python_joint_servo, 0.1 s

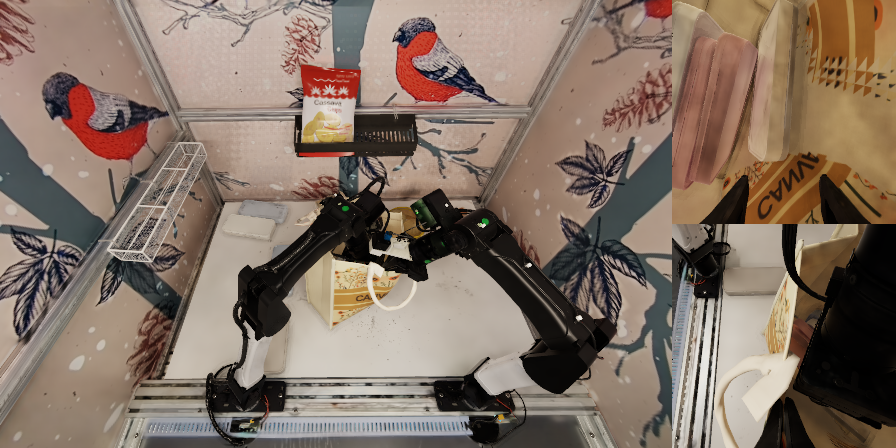R joints 34 84 99 -76 -30 -47, 220 -58 301, 4 64 -77, 100 -3 3, 4. L joints -44 117 124 -82 18 -21, 278 -37 217, -4 -39 -92, -43 -83 37, 49. Camera -124 58 887, 64 1 -77, 0 -100 -1
right.servo_j([0.597, 1.475, 1.719, -1.328, -0.524, -0.827])
right.gripper.move(0.004)
left.servo_j([-0.773, 2.036, 2.170, -1.429, 0.320, -0.358])
left.gripper.move(0.049)

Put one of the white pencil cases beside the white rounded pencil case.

right.servo_j([0.596, 1.472, 1.719, -1.336, -0.519, -0.826])
right.gripper.move(0.000)
left.servo_j([-0.793, 2.100, 2.220, -1.393, 0.248, -0.343])
left.gripper.move(0.048)
